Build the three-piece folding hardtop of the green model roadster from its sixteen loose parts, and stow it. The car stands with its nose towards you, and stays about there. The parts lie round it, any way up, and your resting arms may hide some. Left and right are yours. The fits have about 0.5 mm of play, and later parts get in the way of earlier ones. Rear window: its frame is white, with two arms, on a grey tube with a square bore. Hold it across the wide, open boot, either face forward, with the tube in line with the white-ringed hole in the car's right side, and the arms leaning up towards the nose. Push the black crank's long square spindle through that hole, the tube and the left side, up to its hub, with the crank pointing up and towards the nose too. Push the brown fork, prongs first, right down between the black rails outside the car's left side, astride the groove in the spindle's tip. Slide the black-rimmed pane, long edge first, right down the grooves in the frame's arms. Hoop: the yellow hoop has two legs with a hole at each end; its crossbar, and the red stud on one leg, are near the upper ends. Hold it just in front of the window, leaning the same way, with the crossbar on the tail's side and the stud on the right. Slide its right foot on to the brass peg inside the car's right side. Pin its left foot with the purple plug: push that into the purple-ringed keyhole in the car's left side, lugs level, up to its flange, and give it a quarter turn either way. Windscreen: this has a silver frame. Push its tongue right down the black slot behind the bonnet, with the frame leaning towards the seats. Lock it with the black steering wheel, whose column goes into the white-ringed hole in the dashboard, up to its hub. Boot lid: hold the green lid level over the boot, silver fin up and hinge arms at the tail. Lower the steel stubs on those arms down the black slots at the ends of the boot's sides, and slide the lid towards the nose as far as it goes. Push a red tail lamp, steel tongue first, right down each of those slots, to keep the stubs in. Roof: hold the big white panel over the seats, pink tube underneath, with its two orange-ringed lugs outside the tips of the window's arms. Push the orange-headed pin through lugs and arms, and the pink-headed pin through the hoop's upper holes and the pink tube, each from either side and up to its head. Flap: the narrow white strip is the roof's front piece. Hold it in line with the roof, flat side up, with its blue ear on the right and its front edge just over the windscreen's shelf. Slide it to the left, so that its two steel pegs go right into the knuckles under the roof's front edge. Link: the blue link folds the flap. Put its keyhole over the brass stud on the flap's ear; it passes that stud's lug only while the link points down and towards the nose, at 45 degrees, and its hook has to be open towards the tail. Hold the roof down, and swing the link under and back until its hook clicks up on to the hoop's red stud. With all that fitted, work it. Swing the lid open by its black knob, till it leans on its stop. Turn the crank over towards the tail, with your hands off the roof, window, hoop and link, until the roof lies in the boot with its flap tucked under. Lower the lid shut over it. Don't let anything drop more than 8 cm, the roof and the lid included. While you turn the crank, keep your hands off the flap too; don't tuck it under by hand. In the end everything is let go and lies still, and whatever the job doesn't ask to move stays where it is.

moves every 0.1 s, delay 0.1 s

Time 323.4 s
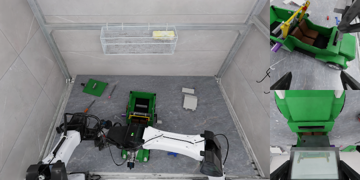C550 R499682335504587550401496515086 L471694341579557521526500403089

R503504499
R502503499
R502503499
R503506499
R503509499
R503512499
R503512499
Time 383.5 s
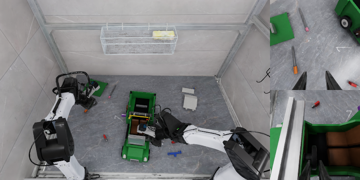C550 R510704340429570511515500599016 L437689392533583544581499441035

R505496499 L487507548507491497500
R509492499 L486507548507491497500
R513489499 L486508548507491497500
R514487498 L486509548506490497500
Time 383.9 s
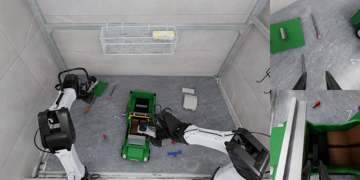C550 R511702339429570511515500599016 L433693406531580550585500447035

R516489499 L485509548506490497500
R516490498 L485509547506490497500
R516491498 L484509547506490498500
R516491497 L483511546505490498500
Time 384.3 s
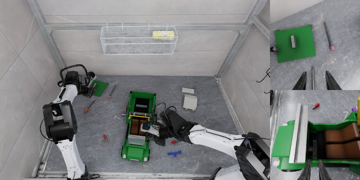C550 R515698339429569511515500599016 L430698420530577556589499454035

R515491497 L483511546505490498500
R524491504498504497500 L484511541504490499500
R533491512497508496500 L485510537504491499500
R539492517497510496500 L486509532503491499500
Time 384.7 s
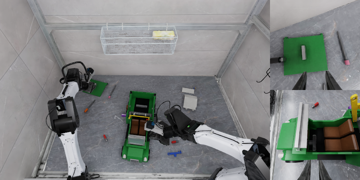C550 R521695340430570513519501598016 L426701432528575560591498460035

R540491519497511495500 L487508527503492500500
R540491517497510495500 L488507522503493500500
R538491516497509496500 L490507519502494500500
R539491516498510496500 L491505514502495501500
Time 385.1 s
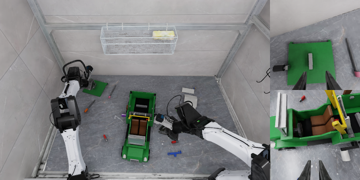C550 R534692347436574521533502594016 L424703439526573563593498463035

R540491516497510495500 L493504509501496501500
R538490515497509496500 L494504504501496501500
R539489516497510495500 L495504504501496501500
R540491515497510495500 L494504504501497501500
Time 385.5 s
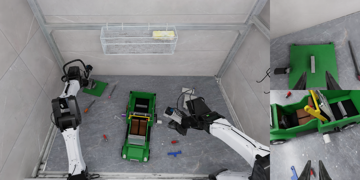C550 R546689353442576528545502589016 L424703440526572564593498464035

R539492514497510495500 L495504504501497501500
R541492515497510495500 L495504504500497501500
R542493516496510495500 L495504504500497501500
R541495516496510494500 L495504504500497501500
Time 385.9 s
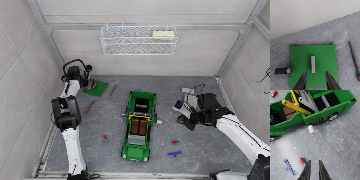C550 R559685359448578534556501583016 L424703440526572564594498465035

R541497516495510494500 L495505503500497501500
R540499514494510494500 L495506502500497501500
R539499514494510495500 L496506502
R528501509495507496500 L496505502
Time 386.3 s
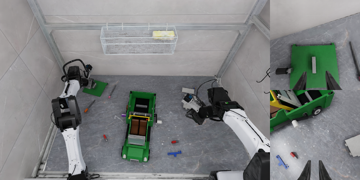C550 R571682365455581539565500576016 L423703441525572564594498465035

R524502507495506496500 L497505502
R521502506495505496500 L497505502
R523501507496506496500 L497505502
R521501507496505497500 L497505502
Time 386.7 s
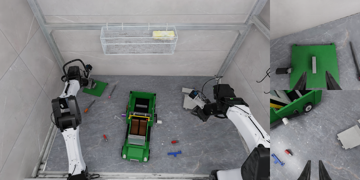C550 R577681367460582540570500572016 L423703441525572564594498466035

R517503504496504497500 L497505502
R515503504496503498500 L498505501
R513503503497503498500 L498506500
R514503504497503498500 L499506499
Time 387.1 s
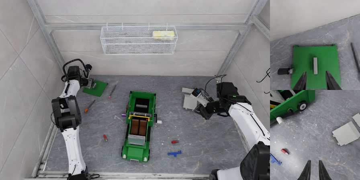C550 R580680369462583540572499569016 L423702441524572566594499467035

R514503504497503498500 L499507499
R514502505497503498500 L499507499
R511503503497503498500 L500507499
R508504501497502498500 L499506499
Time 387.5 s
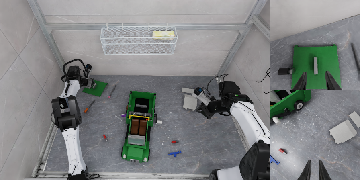C550 R583680370464583541574499567016 L423703441524572566594499467035

R507504500497501499500 L499506499
R506504500497501499500 L499506499
R506504501497501499500 L499506499
R505504501497501499500 L499506499
R505504501497501499500 L500506499
R506504501497501499500 L500505499
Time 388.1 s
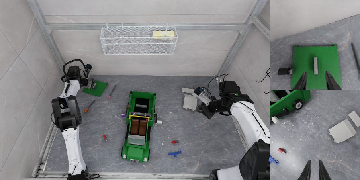C550 R583680370464584541574499567016 L423703441524572566594499467035

R505504501497501499500 L500504499
R505504501497501499500 L500504498
R505504501497501499500 L500504498
R505504501497501499500 L500504498
R505504501497501499500 L500503499
R505504500 L500503499
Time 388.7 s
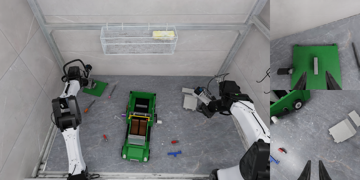C550 R583680370465584540574499567016 L422703441523572566594499467035

R504503499 L500503499
R502501499 L500503499
L500503499
L500503499
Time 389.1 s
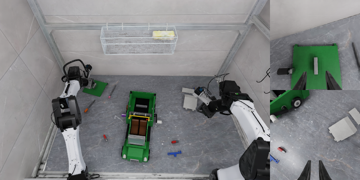C550 R584681370465585539575500566016 L422703441523572566594499467035

L500503499
L500503499
L500502499
hold
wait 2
